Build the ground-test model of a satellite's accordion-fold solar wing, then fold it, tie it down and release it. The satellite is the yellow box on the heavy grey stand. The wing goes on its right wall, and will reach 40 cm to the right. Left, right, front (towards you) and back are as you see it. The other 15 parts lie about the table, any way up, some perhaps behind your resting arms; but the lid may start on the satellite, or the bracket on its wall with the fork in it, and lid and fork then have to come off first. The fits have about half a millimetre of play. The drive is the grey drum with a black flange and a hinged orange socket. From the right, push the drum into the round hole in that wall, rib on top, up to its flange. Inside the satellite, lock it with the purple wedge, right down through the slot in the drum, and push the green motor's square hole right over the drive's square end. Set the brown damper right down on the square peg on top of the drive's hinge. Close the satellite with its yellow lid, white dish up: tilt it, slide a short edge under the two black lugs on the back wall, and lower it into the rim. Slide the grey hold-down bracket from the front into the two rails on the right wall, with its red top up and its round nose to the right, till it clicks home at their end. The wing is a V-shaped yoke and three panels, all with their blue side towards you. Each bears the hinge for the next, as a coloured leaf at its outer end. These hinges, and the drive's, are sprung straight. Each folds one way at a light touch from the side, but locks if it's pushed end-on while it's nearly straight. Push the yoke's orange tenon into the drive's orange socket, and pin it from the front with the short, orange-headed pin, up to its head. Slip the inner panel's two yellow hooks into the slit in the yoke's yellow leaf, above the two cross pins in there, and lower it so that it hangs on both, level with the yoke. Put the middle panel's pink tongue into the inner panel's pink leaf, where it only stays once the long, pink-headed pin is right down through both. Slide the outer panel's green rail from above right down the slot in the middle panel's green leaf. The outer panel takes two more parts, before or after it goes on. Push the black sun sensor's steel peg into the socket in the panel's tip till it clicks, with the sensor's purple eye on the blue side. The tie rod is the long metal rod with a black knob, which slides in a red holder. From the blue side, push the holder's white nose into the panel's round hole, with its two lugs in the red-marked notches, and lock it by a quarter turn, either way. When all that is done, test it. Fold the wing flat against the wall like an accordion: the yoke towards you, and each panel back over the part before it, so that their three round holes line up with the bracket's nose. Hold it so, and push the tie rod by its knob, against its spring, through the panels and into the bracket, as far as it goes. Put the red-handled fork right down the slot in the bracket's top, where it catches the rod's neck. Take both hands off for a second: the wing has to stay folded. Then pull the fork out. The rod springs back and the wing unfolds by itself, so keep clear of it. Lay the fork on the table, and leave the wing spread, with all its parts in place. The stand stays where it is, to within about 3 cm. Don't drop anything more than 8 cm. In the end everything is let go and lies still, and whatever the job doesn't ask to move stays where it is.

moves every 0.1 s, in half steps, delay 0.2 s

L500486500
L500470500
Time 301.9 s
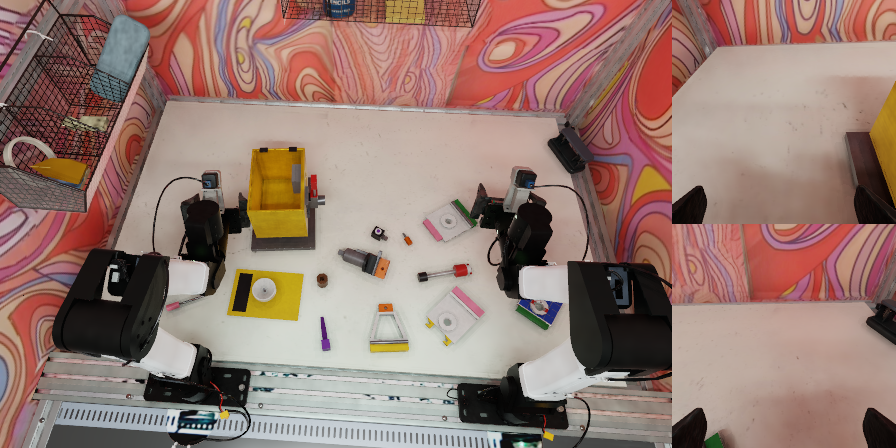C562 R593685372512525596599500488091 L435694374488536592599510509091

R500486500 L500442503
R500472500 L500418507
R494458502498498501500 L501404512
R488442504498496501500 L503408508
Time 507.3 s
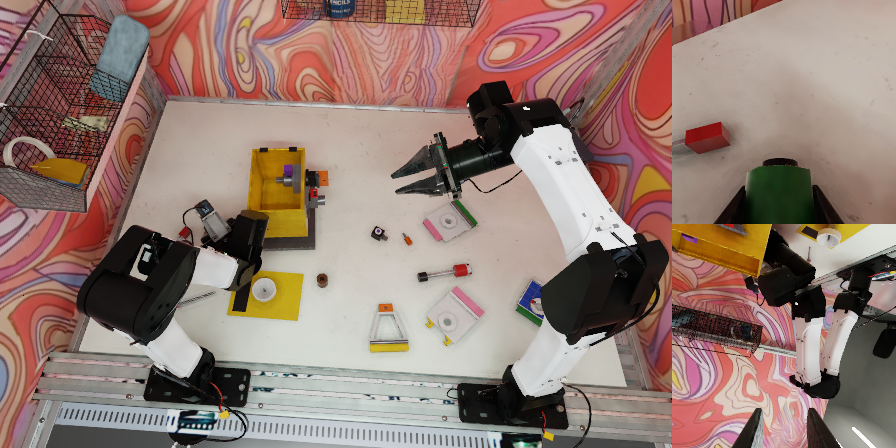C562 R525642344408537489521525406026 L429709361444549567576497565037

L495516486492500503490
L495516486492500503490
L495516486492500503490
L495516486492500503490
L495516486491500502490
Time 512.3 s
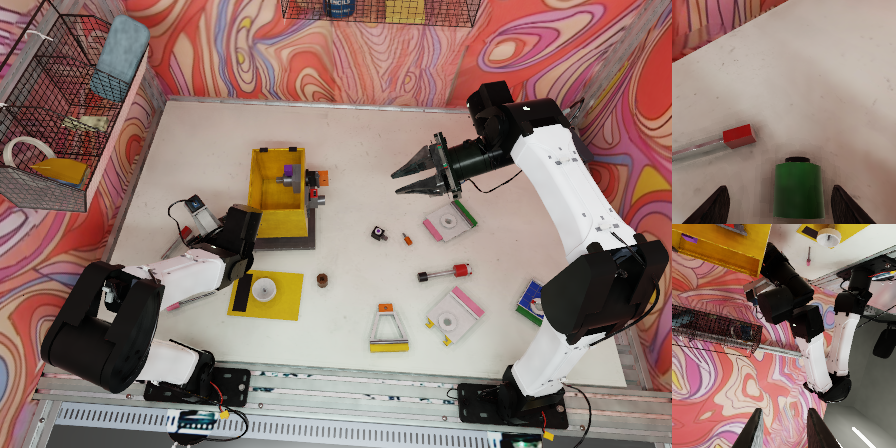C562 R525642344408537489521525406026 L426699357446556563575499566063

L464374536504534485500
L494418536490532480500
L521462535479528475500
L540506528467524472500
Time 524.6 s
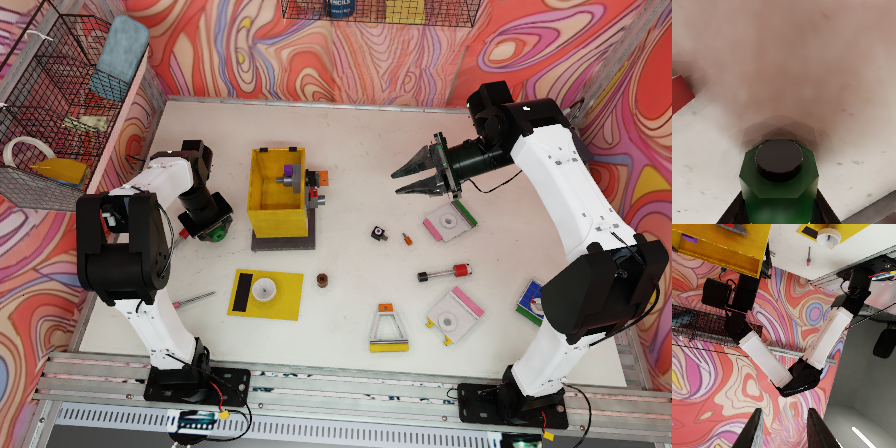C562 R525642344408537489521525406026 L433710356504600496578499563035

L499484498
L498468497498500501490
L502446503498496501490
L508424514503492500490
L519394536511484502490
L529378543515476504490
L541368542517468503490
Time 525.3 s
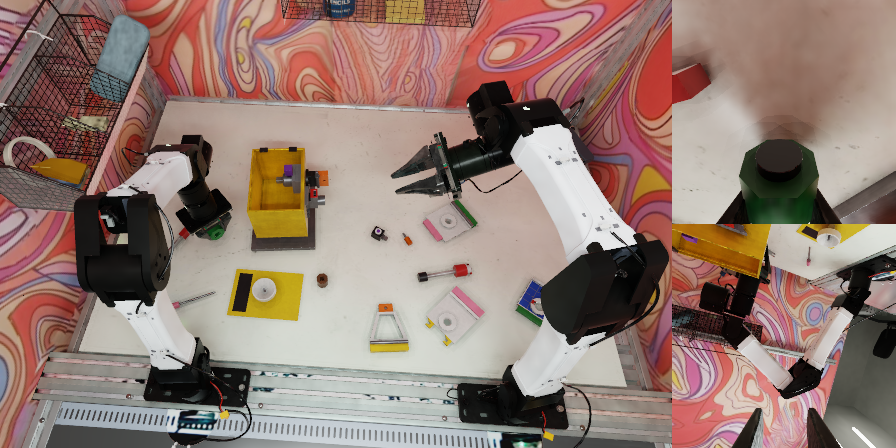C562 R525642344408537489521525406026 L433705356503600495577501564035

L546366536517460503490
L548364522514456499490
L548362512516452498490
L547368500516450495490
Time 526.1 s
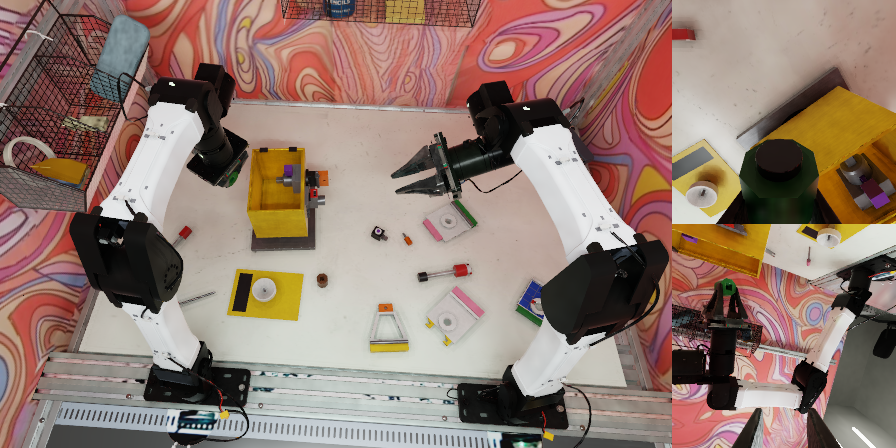C562 R525642344408537489521525406026 L449667368500599516553486584035

L556486506521444482490
L557498513525446479490
L559500519528448477490
L556498526527452475490
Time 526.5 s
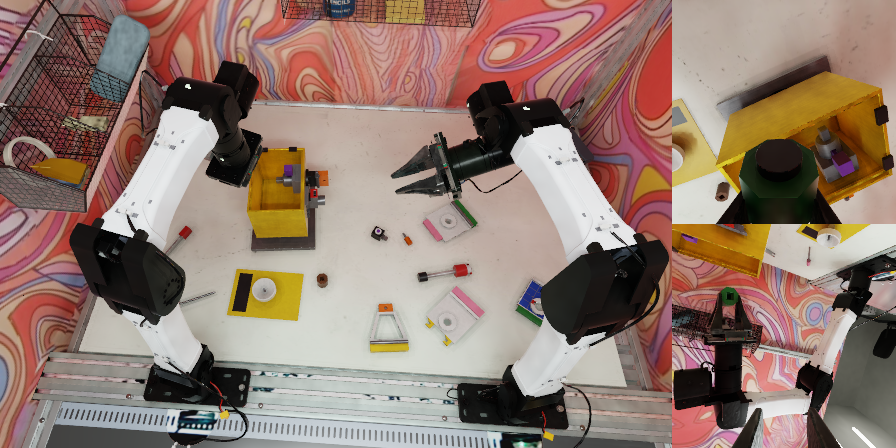C562 R525642344408537489521525406026 L458664365500598522531479593035

L551496529524456475490
L541498535516464478490
L532502533510472480490
L525502531505478484490
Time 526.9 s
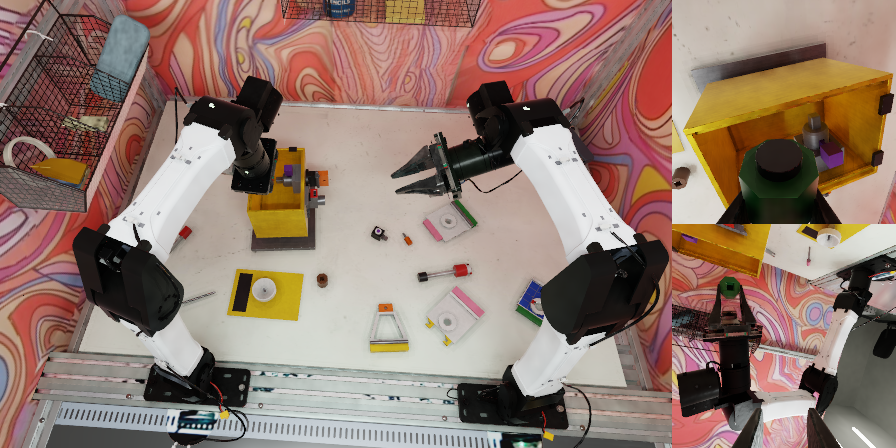C562 R525642344408537489521525406026 L466667365503596529510471595035

L517508530502486489490
L513514528496492491490
L511512529495496494490
L510504527497496492490
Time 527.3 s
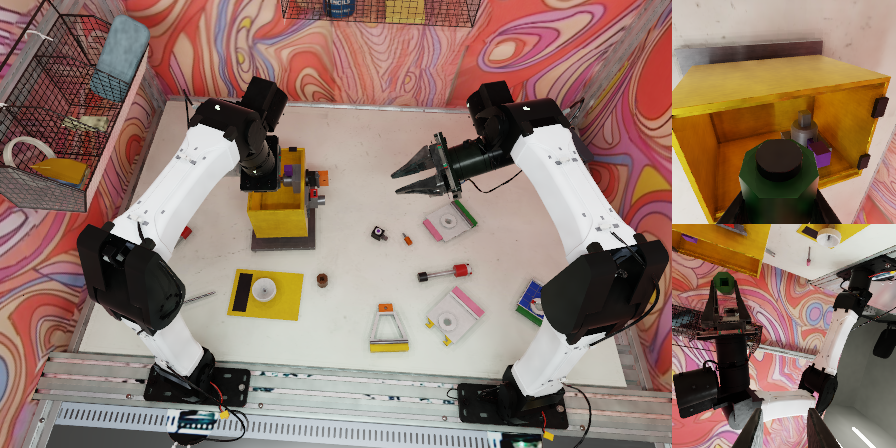C562 R525642344408537489521525406026 L468668367504595531499469595035

L508502524497498492490
L505504521494498492490
L504504519495498494490
L503502518495498494490
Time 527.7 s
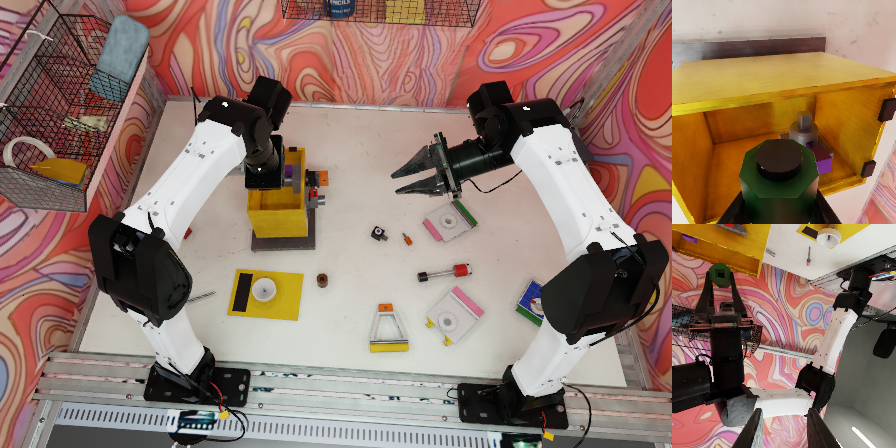C562 R525642344408537489521525406026 L469670369504596529499472596035

L504498512498498494490
L502494513498498494490
L502494513
L502494513
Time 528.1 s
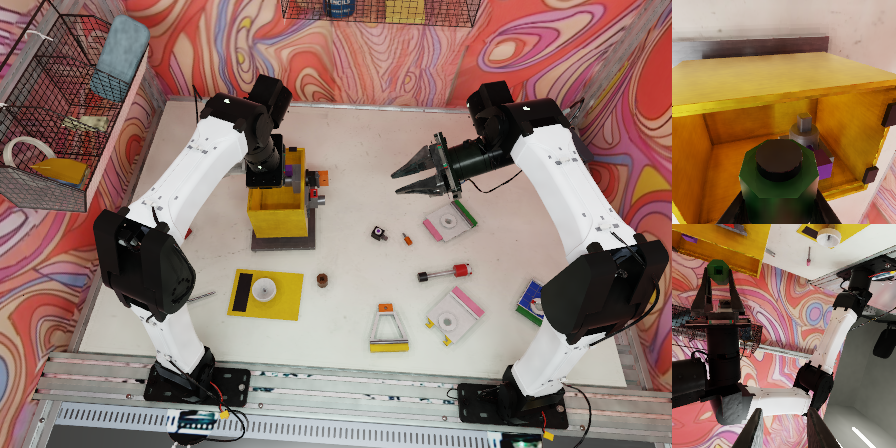C562 R525642344408537489521525406026 L469671370505596527499473596035

L501496512
L501498512
L502498513
L502498513
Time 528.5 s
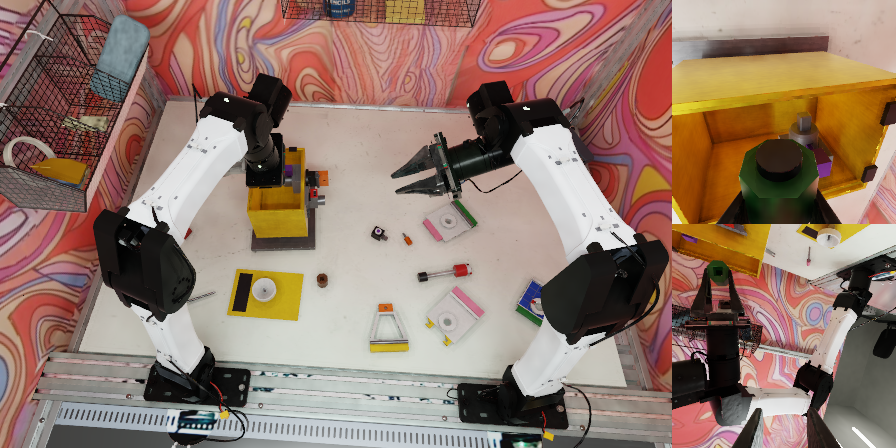C562 R525642344408537489521525406026 L469671370505596526499474596035

L502498513
L502498513
L502498513
L502498513
L503498510
L501498504
L502496503
L502496503
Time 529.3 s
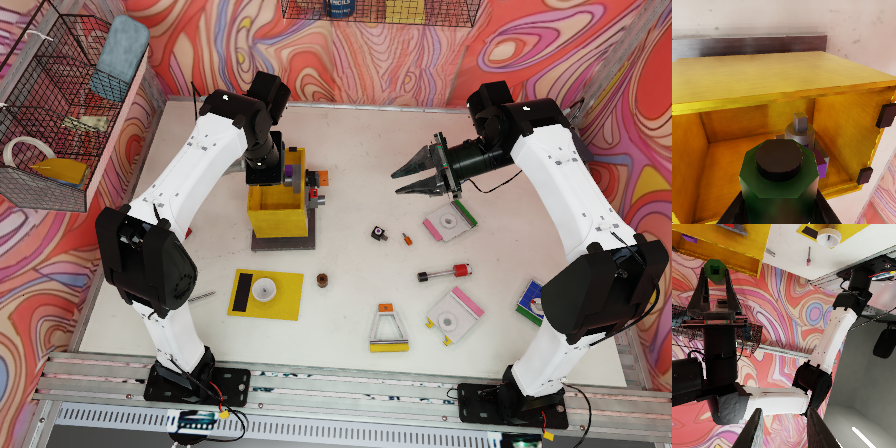C562 R525642344408537489521525406026 L469671371506596526498474597035

L502496503
L502498503
L502498503
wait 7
L498506507497500500490
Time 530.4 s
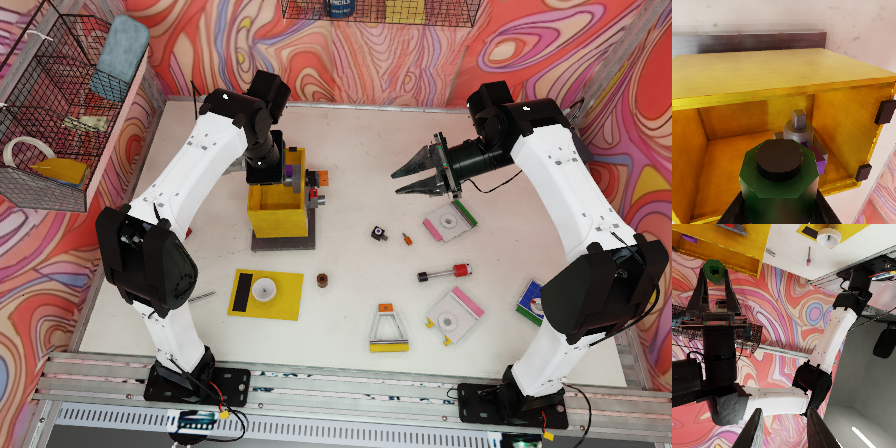C562 R525642344408537489521525406026 L470671372507596526497474597035

L497512512494500499490
L495522516488500501490
L493530518483502500490
L493532515480502500490
L491534512477504499490
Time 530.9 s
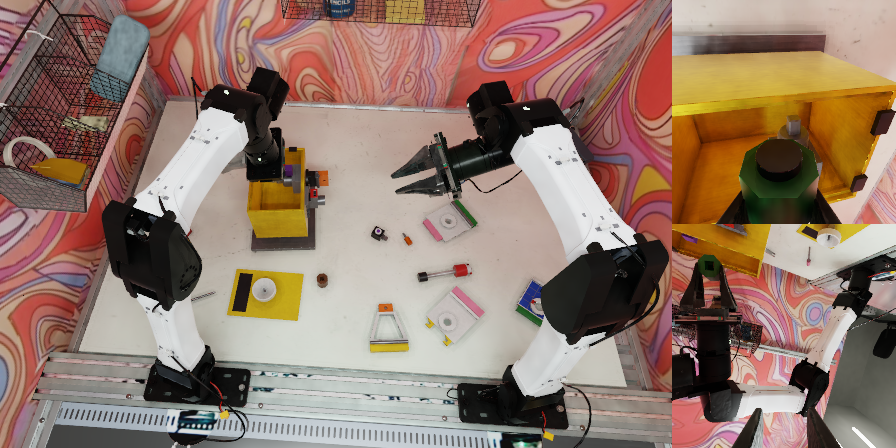C562 R525642344408537489521525406026 L469673375507597523496477597035

L490530507478504501490
L490526503478506501490
L494518495483506500490
L492516493486506501490
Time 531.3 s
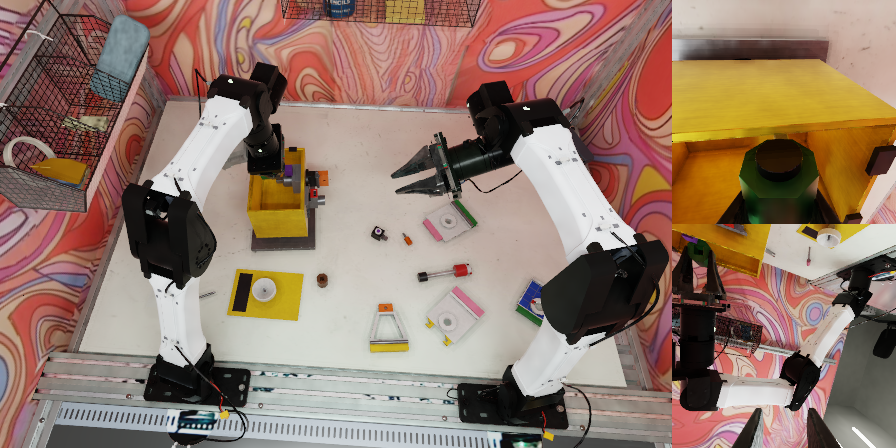C562 R525642344408537489521525406026 L468678379508599515495485599035

L491514492486506501490
L494512495488506501490
L491514494488504501490
L491514492488504501490
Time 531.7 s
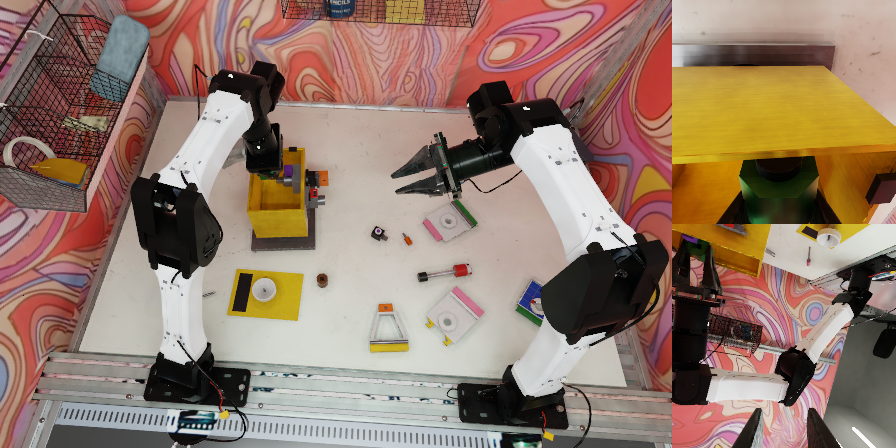C562 R525642344408537489521525406026 L467680381508599509495491599035

L492512493488504501490
L494512495488504501490
L495512494488504501490
L494512492490504503490
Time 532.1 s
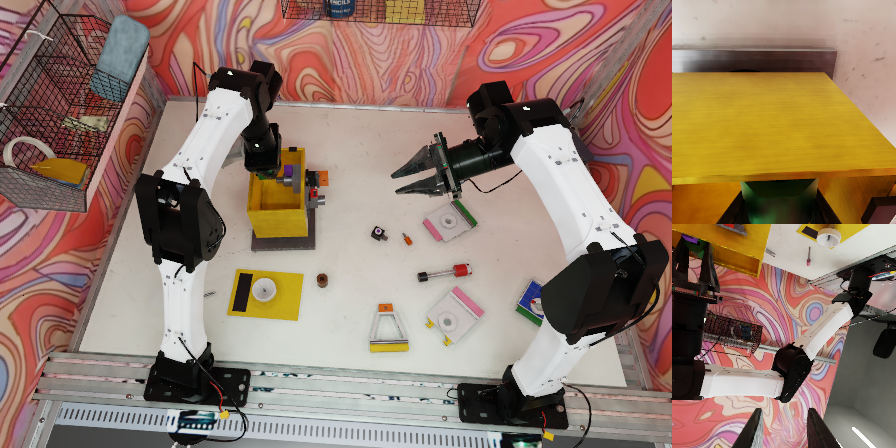C562 R525642344408537489521525406026 L466681382508599506495494600035

L494508489491504502490
L496506488494504502490
L496504488494504502490
L497504490496504501490
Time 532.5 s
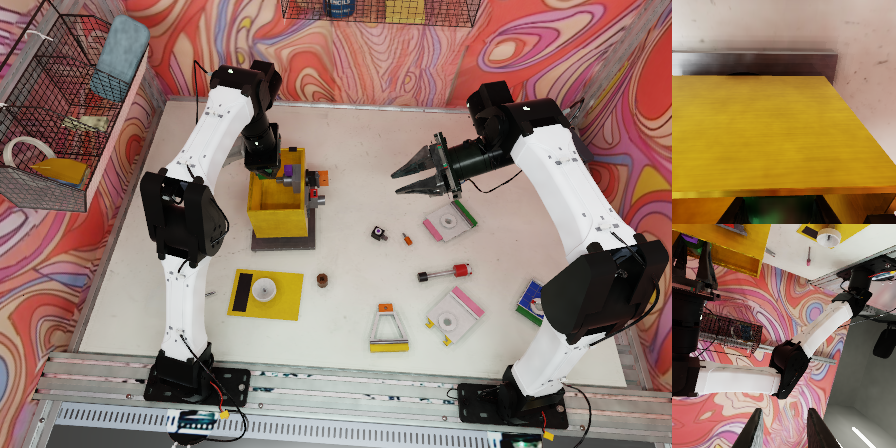C562 R525642344408537489521525406026 L465682382508600504496497600035

L497504490496504501490
L497504490
L497504490
L497504490
L497504490
L497504490
L497504490
L497504490
L497504490
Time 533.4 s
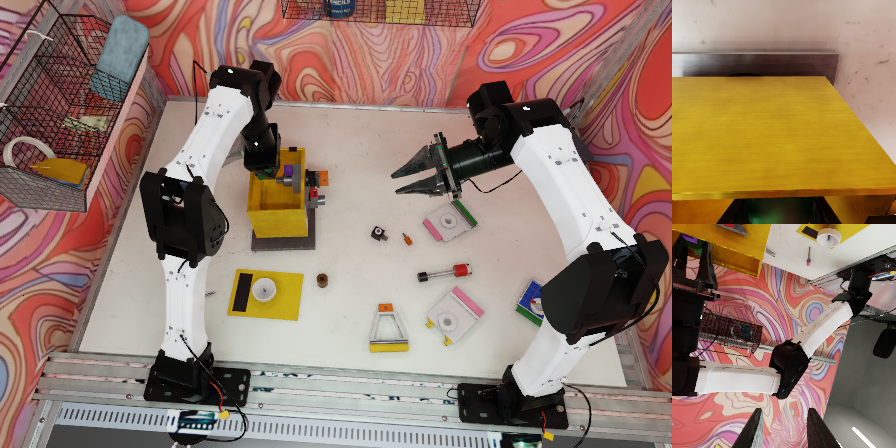C562 R525642344408537489521525406026 L465682382508600503496497600035

L497504490
L498502491
L498500494
hold
hold
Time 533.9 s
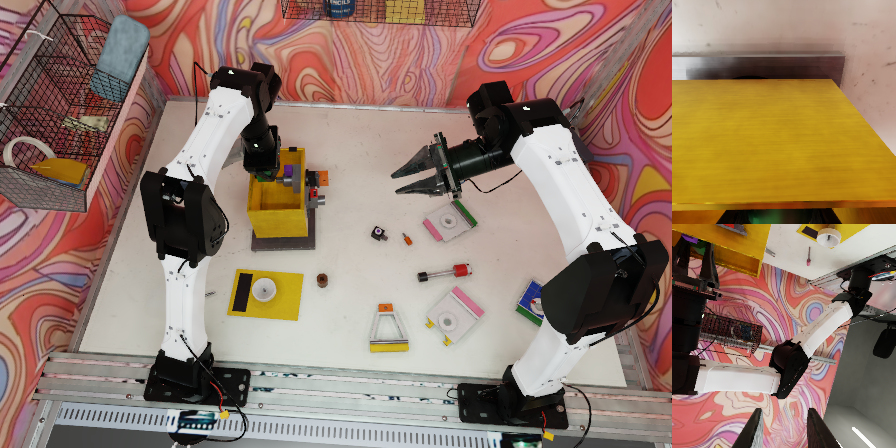C562 R525642344408537489521525406026 L465683381508600501497499600035

L500494500
L500494500
L500494500
L500494500
L500494500
L500494500
L500494500
L500494500
L500494500
L500494500
L501500502
L504504502
L504510502
L504512505
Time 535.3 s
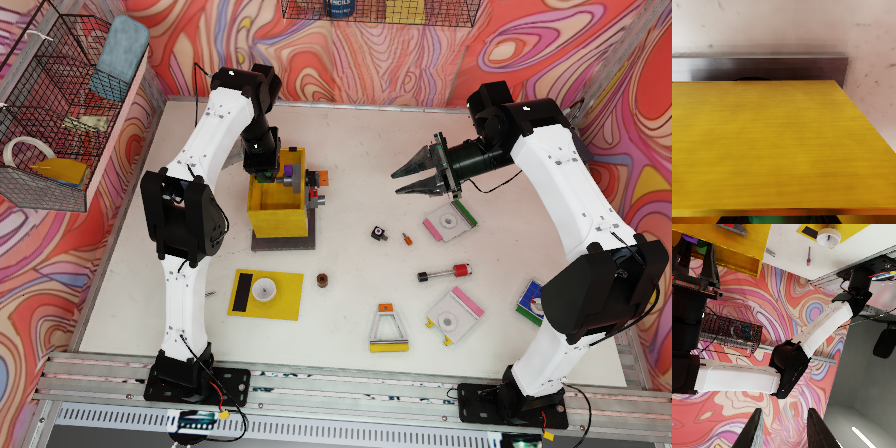C562 R525642344408537489521525406026 L465684381507600500497500600036

L503512508
L504508509506498498490
L504504512509498498490
L504500512509498498490
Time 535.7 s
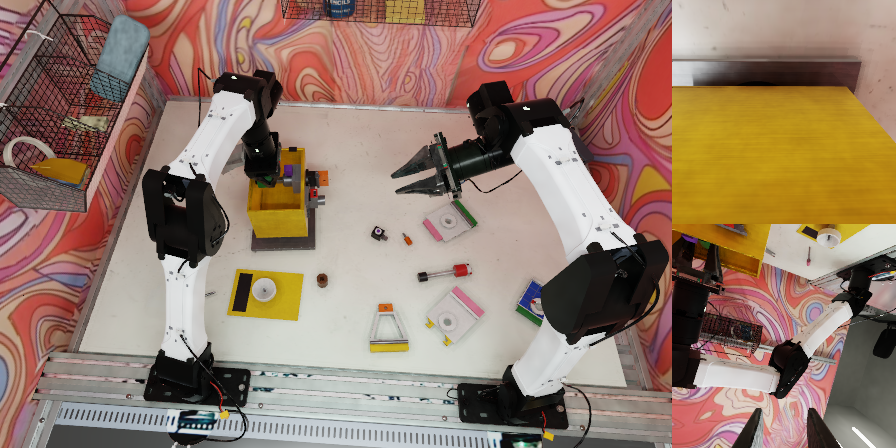C562 R525642344408537489521525406026 L465687380507600498497503600036

L504496512509500498490
L504494512509500498490
L504496512509500498490
L503496510507498500490
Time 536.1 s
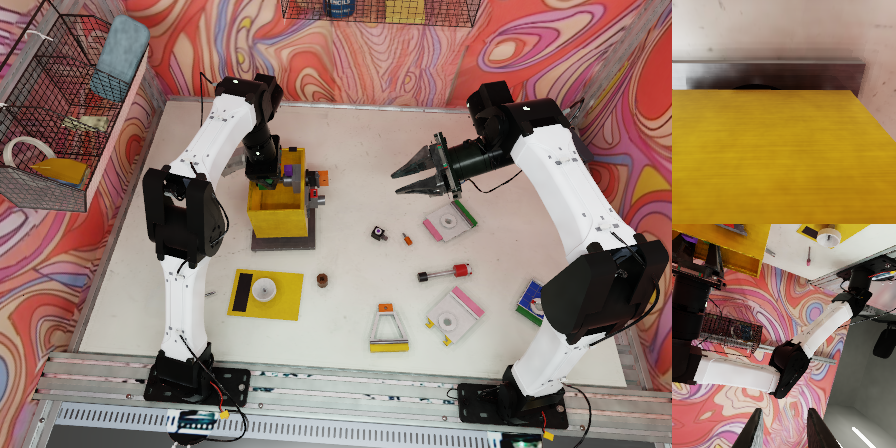C562 R525642344408537489521525406026 L465689380507600498498502600036

L503496510507498500490
L503496510507498500490
L502496509507500500490
L502496509
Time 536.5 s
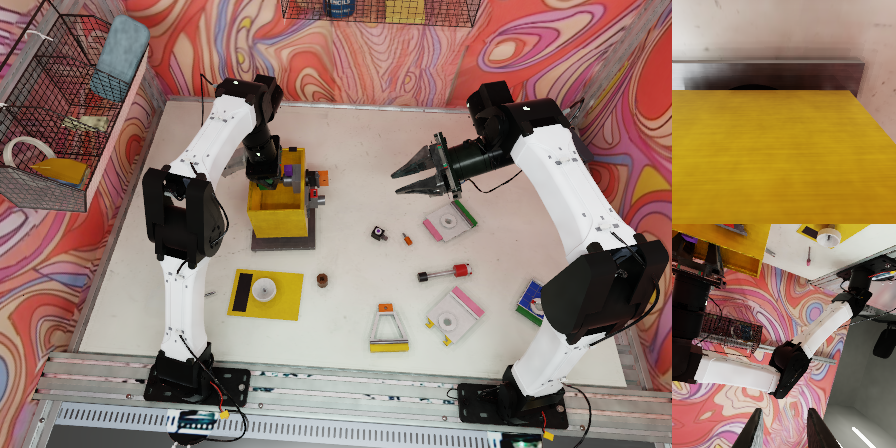C562 R525642344408537489521525406026 L465690380508600499498502600036

L500496507
L502496506
L502494506
L500494507
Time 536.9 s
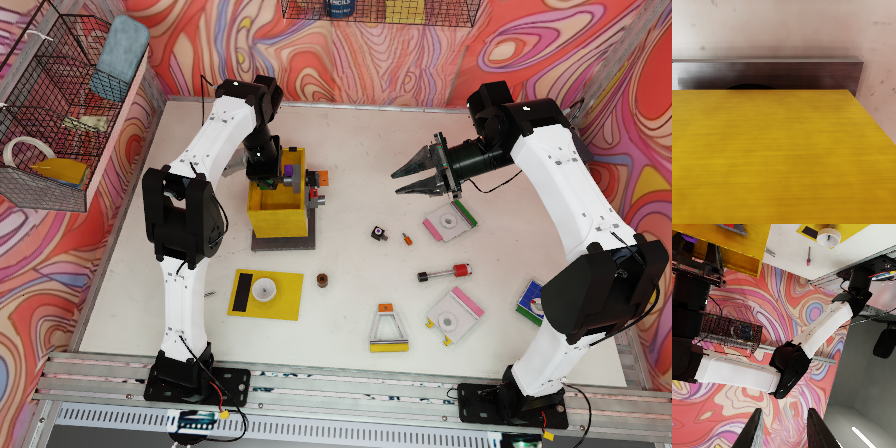C562 R525642344408537489521525406026 L465690380508600499498501600036

L500494507
L500494507
L500494507
L502494506
L499494506
L499494506
L501494504
L501494504
L501494504
L501494504
L501494504
L501494504
L501494504
L501496502
hold
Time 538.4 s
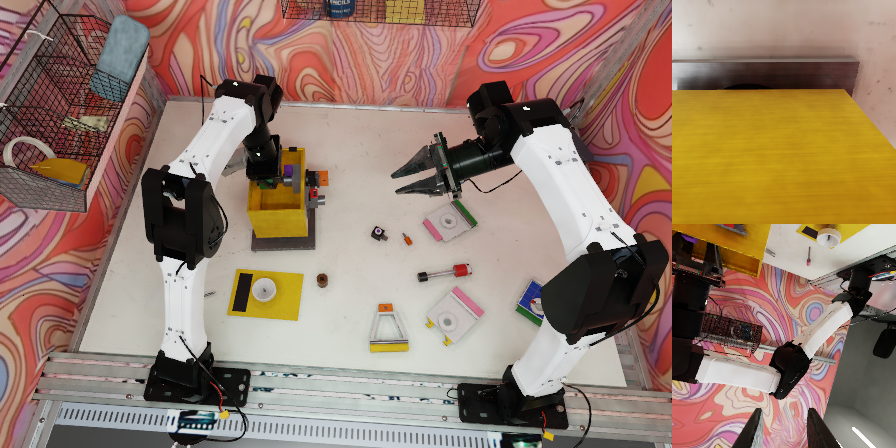C562 R525642344408537489521525406026 L465690381508600501498499600036

hold
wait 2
L503502498
L504504495498500501490
L504502495
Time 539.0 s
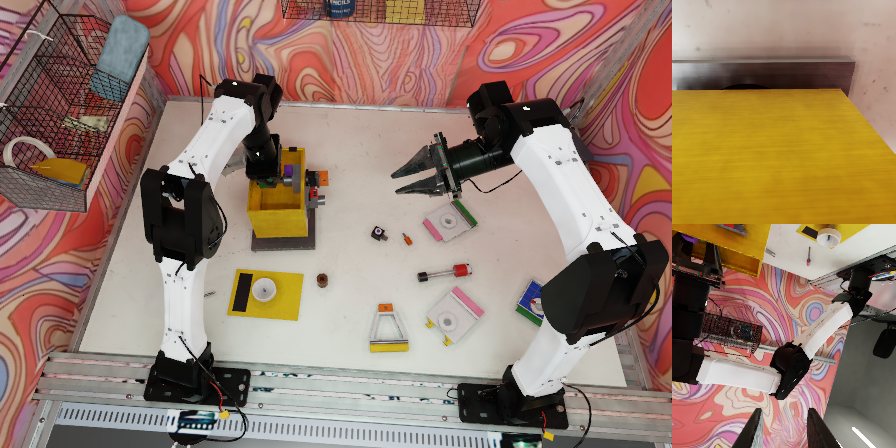C562 R525642344408537489521525406026 L465689381508600502498499600036

hold
hold
hold
hold
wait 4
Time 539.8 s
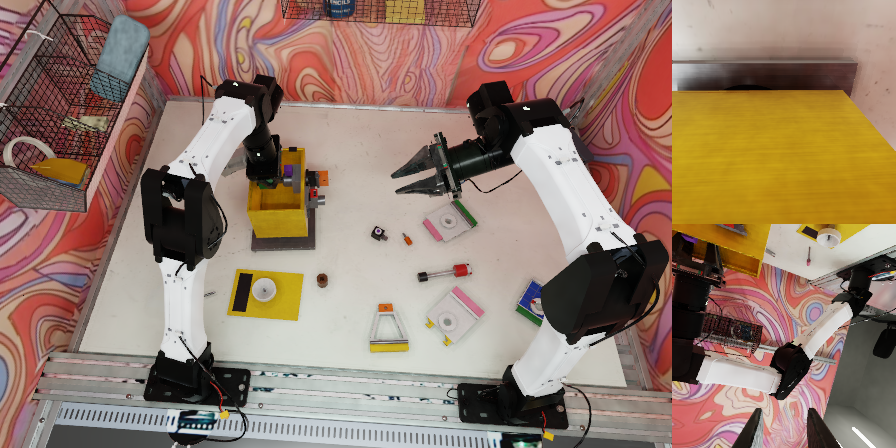C562 R525642344408537489521525406026 L465690381507600501497499600036

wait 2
L502500499497500500490
L506500498498500497490
L509500498
L511500502
L514500502499500496490
L514500502
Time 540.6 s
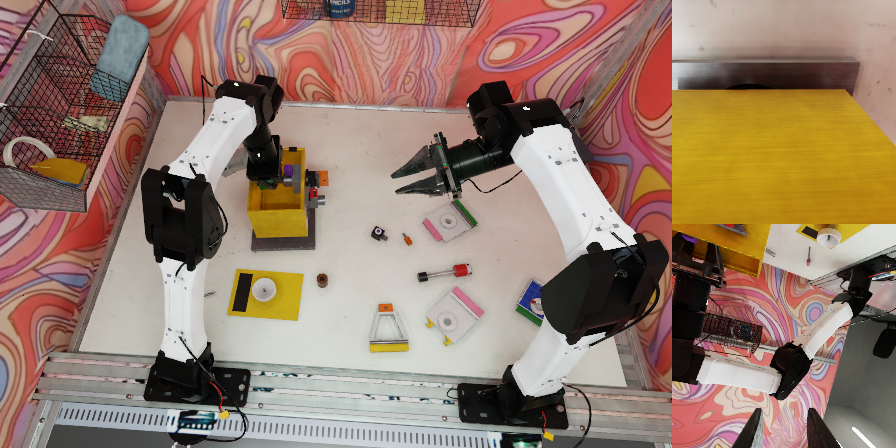C562 R525642344408537489521525406026 L465690380507600501497499600036

L512500503
L514500505
L514500505
L514500505
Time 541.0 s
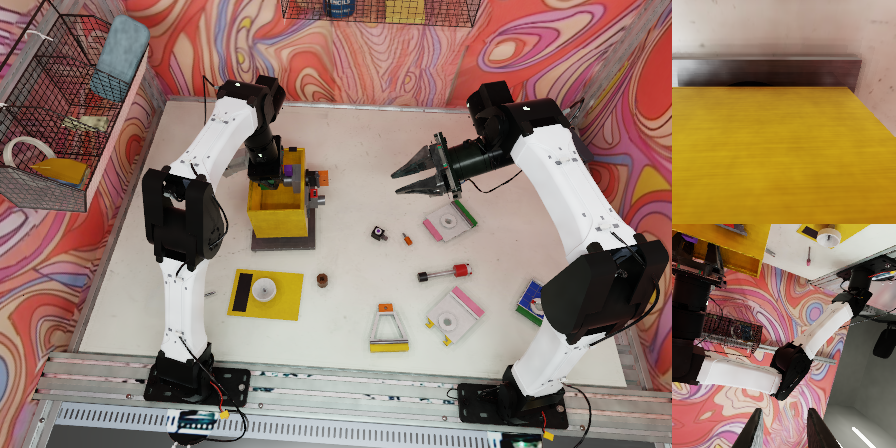C562 R525642344408537489521525406026 L466690380507600501497499600036

L512500503
L512502503
L510504503
L510504503
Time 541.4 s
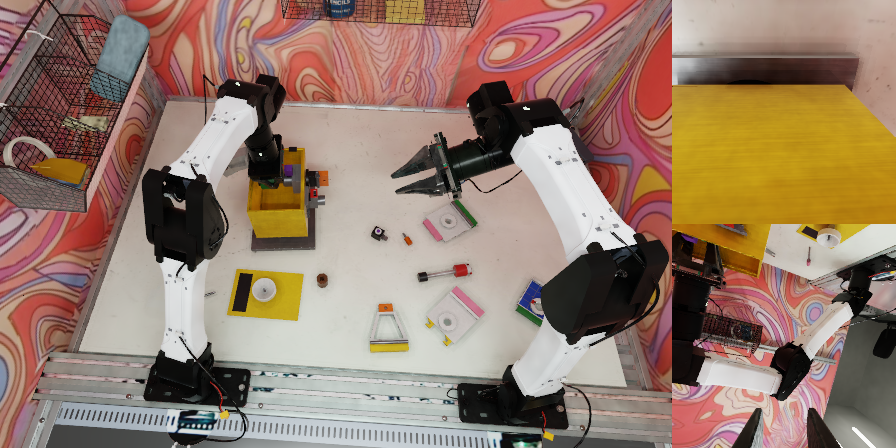C562 R525642344408537489521525406026 L466689380507600502497499600035

L510504503
L510504503
L510504503
L510504503
L510504503
L510504503
L510504503
L510504503
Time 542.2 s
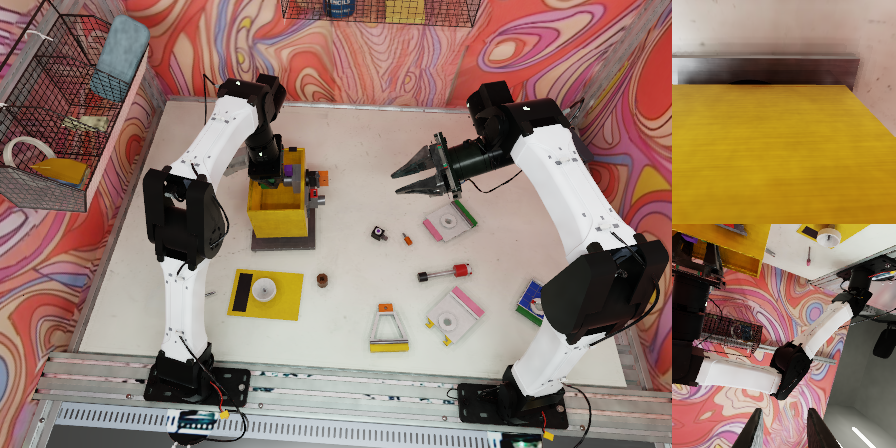C562 R525642344408537489521525406026 L466689380507600501496499600036

L510504503
L512500503
L515498504
L514498502
L510496500
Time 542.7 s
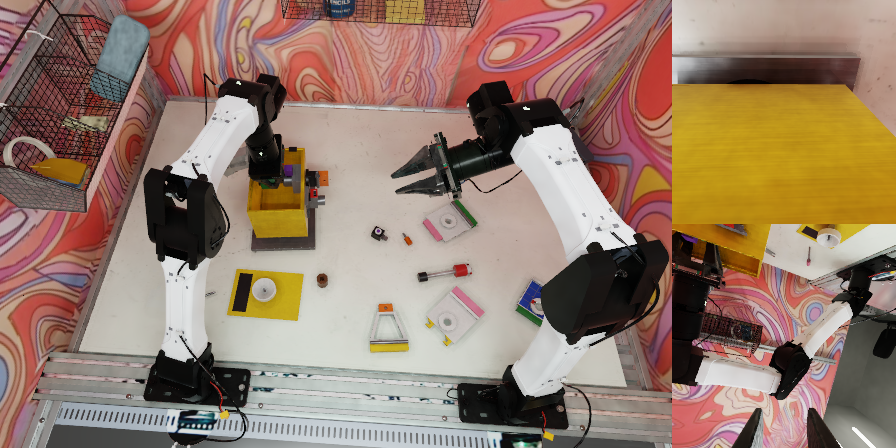C562 R525642344408537489521525406026 L467689381507600500497500600035

L496498501
L488496501
L488496501
L488496501
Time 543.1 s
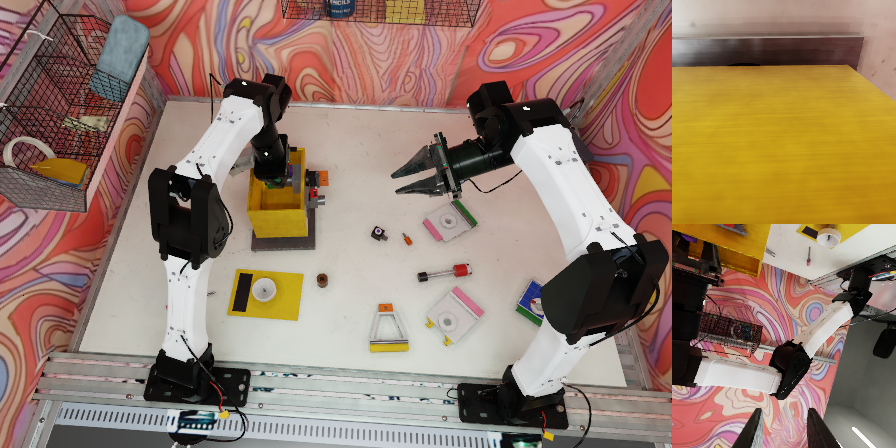C562 R525642344408537489521525406026 L470689381510600501498499600036

L488496501
L488496501
L488496501
L488498501
L490498500
L492498499
L492498499
L492498499
L492498499
L494498499
L494498499
L494498499
L494498499
L494498499
L494498499
L510496500502500499490
L521494502502502496490
L530494503504502495490
L527492503504502495490
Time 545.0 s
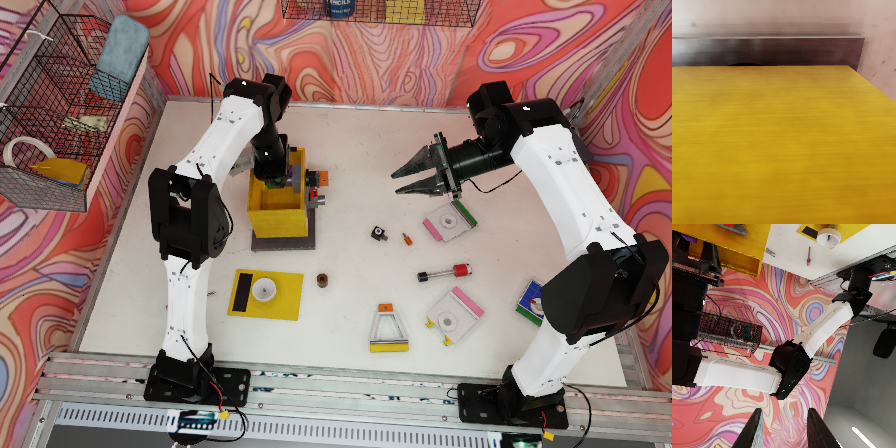C562 R525642344408537489521525406026 L470689381509600501497500600035

L528492504504502495490
L528492504504502495490
L528494504505504494490
L528492504505504494490
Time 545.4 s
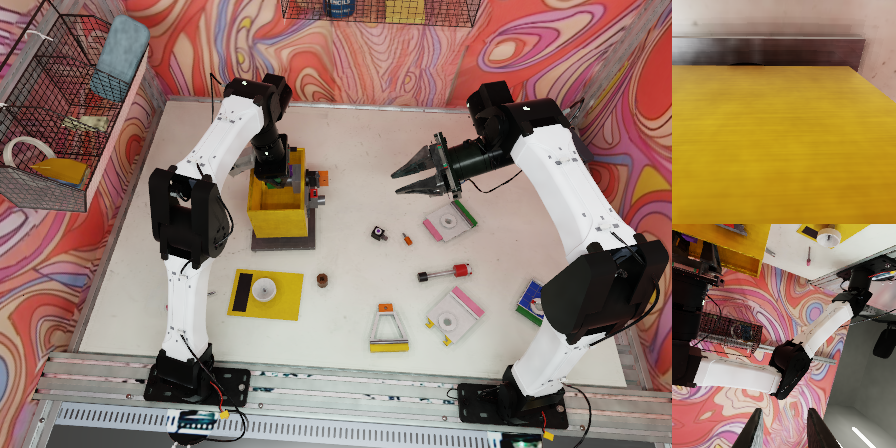C562 R525642344408537489521525406026 L470689381509600500496500600036

L527492503505504494490
L520494503504502495490
L512494503503502498490
L507494502503502500490
L501496502
L497496502502500503490
L491496502502500506490
L491496502
L491496502
L493496500
L493496500
L493496500
L493496500
L493496500
L493496500
L493496500
L493496500
L496496501
L497496500
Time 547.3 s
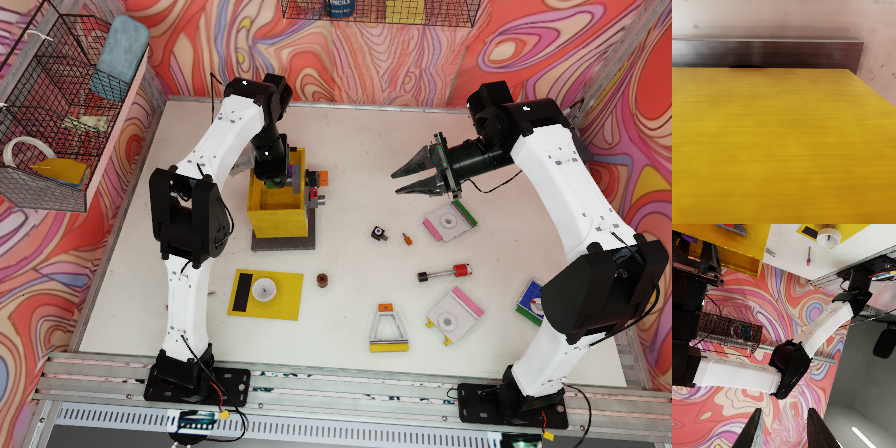C562 R525642344408537489521525406026 L469689381508600501496500600036

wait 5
L500498500500500500514
L500500500500500500508
L500500500500500500507
L504504505
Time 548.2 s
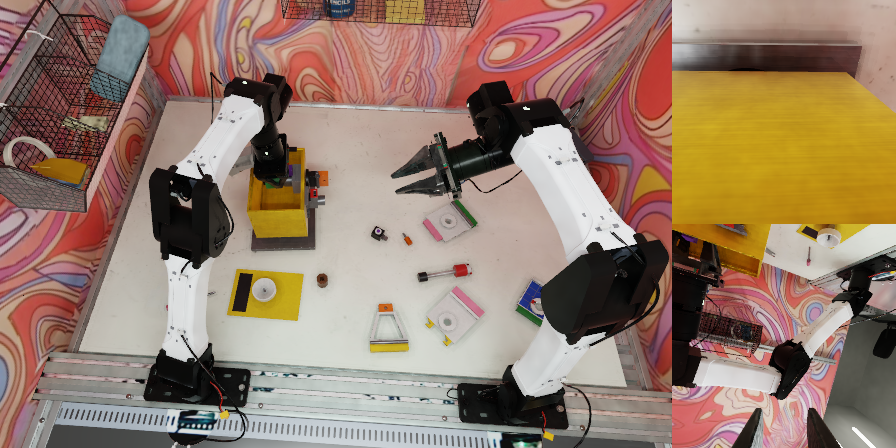C562 R525642344408537489521525406026 L469689380507600500496500600040

L504506505
L506506505
L505506504
L506506505
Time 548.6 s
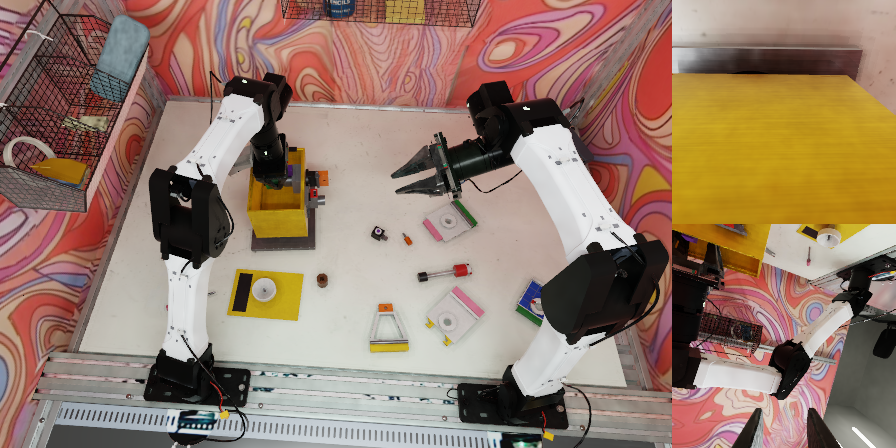C562 R525642344408537489521525406026 L468689380506600500496500600043

L505506504
L505506504
L505506504
L505506504
L507506502
L507506502
L507506502
L511508504
L516510505501502494500
L516510505
L516510505
L516510505
L515510507
L515510507
L515510507
L515510507
L515510507
L514510505
L514512505
L511512504
L511512504
L511512504
L511512504
L511512504
L511512504
L511512504
L510512503
L508512501
L508512501
L507512502
L507512502
L507512502
L507512502
L507512502
L507512502
L506512501
L504510502
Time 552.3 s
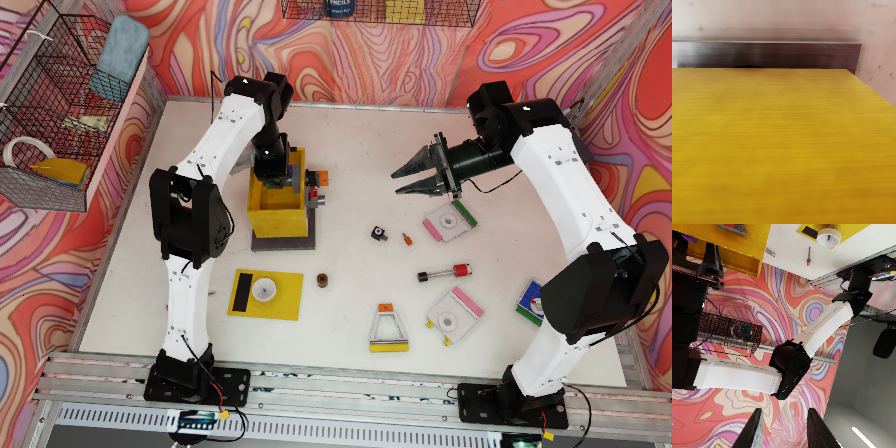C562 R525642344408537489521525406026 L469688381507600501496500600043

L501512502
L500510503
L500512503
L500510503
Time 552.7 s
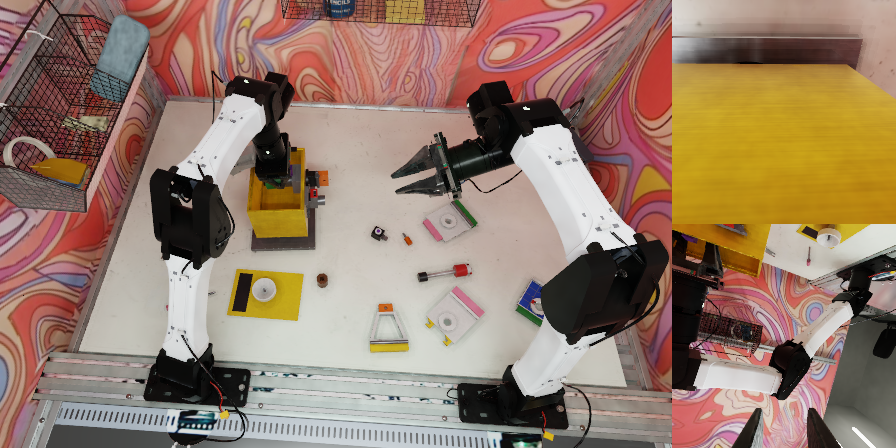C562 R525642344408537489521525406026 L470688381508600501496499600043

L500510503
L500512503
L500512503
L500512503
L500512503
L498512501
L500512503
L500512503
L498510501
L498510501
L498510501
L500510503
L498510501
L498510501
L498510501
L498510504
L498508504
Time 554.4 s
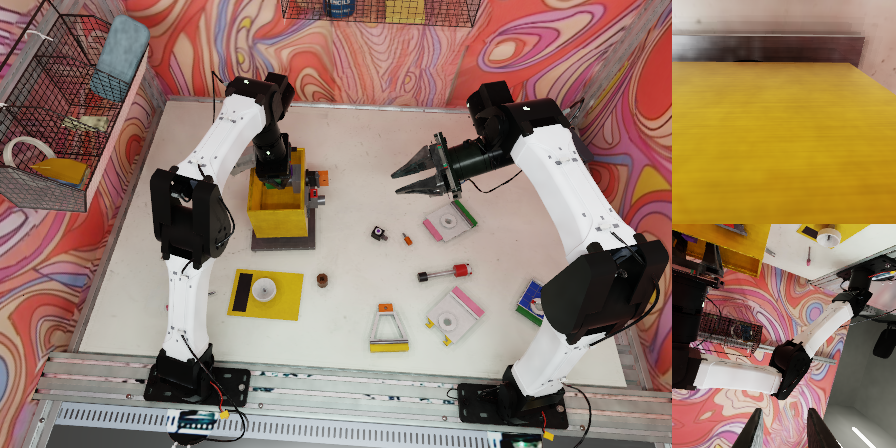C562 R525642344408537489521525406026 L470689380508600500496500600043

L498508504
L498508504
L498508504
L497508502
L495508504500500503500
L495508504
L495508504
L496508505
L496506505
L496506505
L496504505
L496504505
L496504505
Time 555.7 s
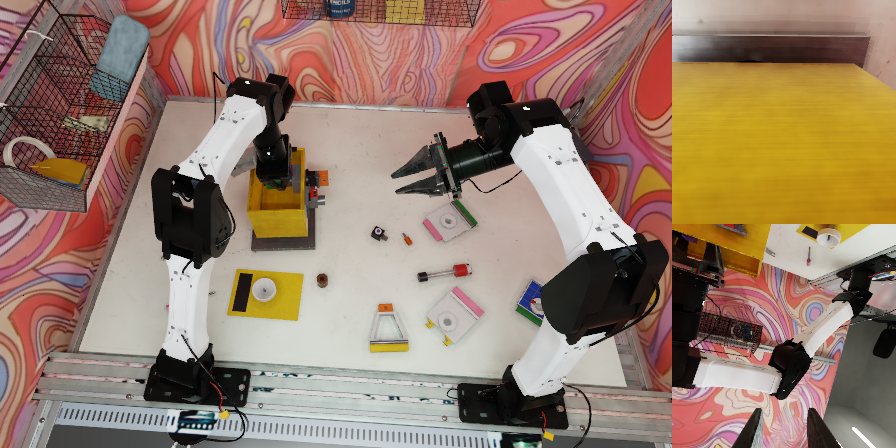C562 R525642344408537489521525406026 L470689380508600499497501600042

L495504506
L496504505
L496504505
L496504505
L496504505
L496504505
L496504505
R499500498500498500526 L492488509
R498500497500498500526 L487472509503498500500
R487516492504494492514 L486450505506502501500
R476532488509488486500 L487426502510508500500
R467556485514482475500 L485410493517520500500
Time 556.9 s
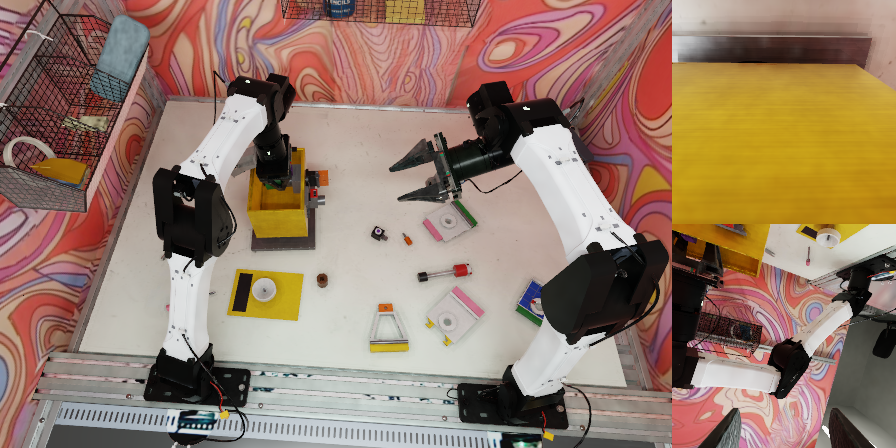C562 R525642344408538489521525406052 L470689380508600498497502600042

R458574484519478469500 L482404479518532501500
R459588485523476463500 L478410459515540504500
R463594490526476461500 L478404447516546505500
R468596491529474461500 L478408439516550505500
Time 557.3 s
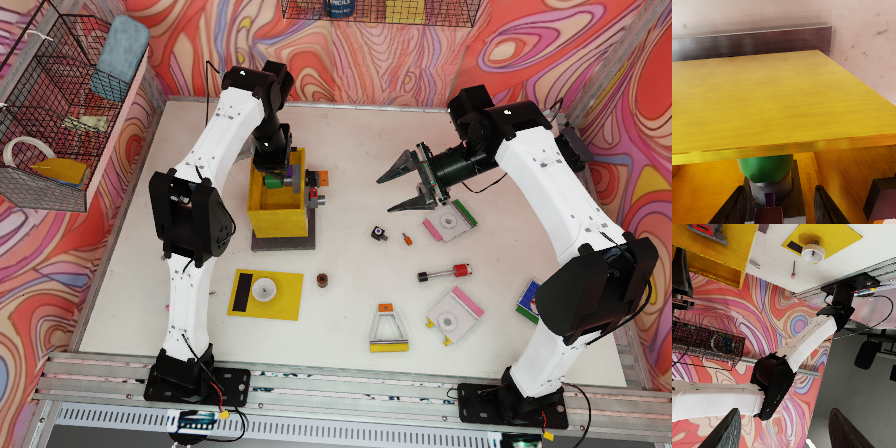C562 R520648341413547483532527409052 L471682383509599506507493600042

R471596491530474460500 L478416439518550507500
R474594492532472462500 L478424439518552507500
R474590492533472461500 L477428442520552507500
R477586492534472462500 L480432443522552509500
